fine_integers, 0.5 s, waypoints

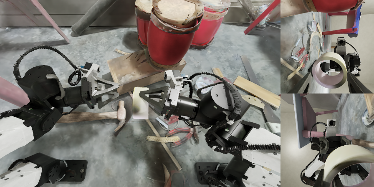R 208 -5 244, 30 95 -3, -4 -2 -100, 14. L 240 88 211, 23 -96 -14, -1 -14 99, 61. Camera 55 0 562, 45 1 -89, 2 -100 -1
20777,-490,24420,-15801,2648,-2128,1386,24013,8758,21113,17032,1632,2130,6102

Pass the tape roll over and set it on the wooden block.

21871,351,27488,-14088,3310,-3104,636,24017,8757,21124,17105,1709,2158,6018
